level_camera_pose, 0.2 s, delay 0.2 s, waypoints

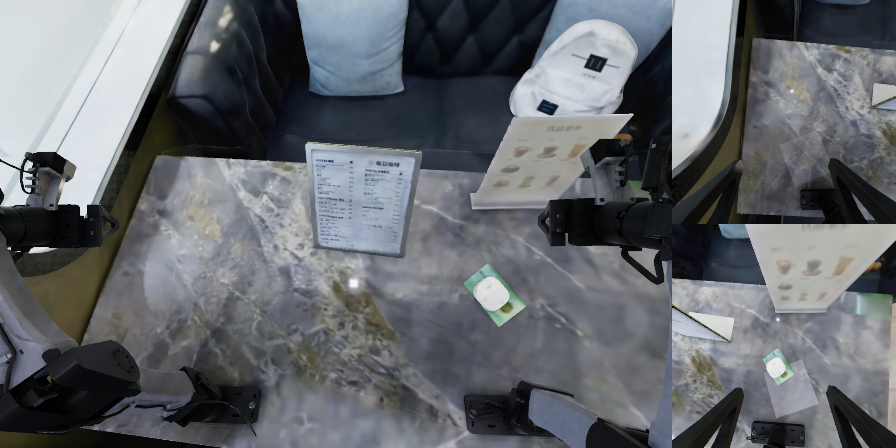R 345 552 269, -4 87 49, 100 4 1, 88. L -474 554 286, 4 89 46, 100 -3 -3, 92. Camera 847, -6 89 44, 100 6 0
R586638317496587549600504501088 L382638322504589546600497497092

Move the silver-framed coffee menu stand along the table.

R573636328478576561597513518083
